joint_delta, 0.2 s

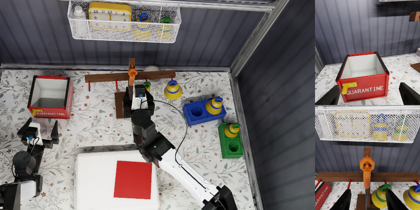R joints 38 96 81 6 33 5, 460 -56 340, 99 8 -14, 8 -100 -1, 54. L joints 2 97 22 75 10 6, 415 289 159, 99 -13 0, -13 -99 -7, 92. Camera 2 -2 1205, 42 -13 -90, -6 -99 12

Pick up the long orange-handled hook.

R509507525493520490499 L500500500500500500501
